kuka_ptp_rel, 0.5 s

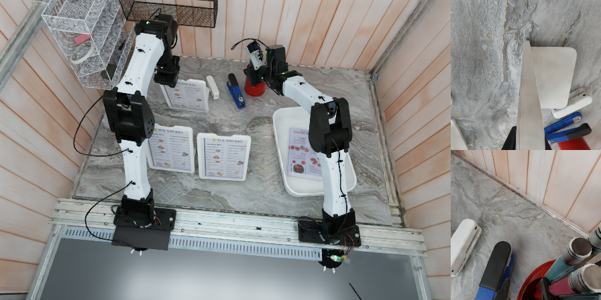R joints 24 136 111 -9 -13 -10, 585 -5 124, 65 53 -54, 64 -77 1, 27. L joints -5 121 127 -87 0 -92, 433 263 189, 14 0 -99, 99 -7 14, 15. Camera -188 38 921, 46 2 -89, 8 -100 2

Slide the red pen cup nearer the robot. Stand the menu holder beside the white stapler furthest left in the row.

R: PTP_REL {A1 0.06, A2 -0.23, A3 -0.46, A4 0.54, A5 0.03, A6 0.05}
R: GRIP(0.0)
L: PTP_REL {A1 0.18, A2 0.45, A3 0.90, A4 -0.63, A5 0.37, A6 0.08}
L: GRIP(0.0)
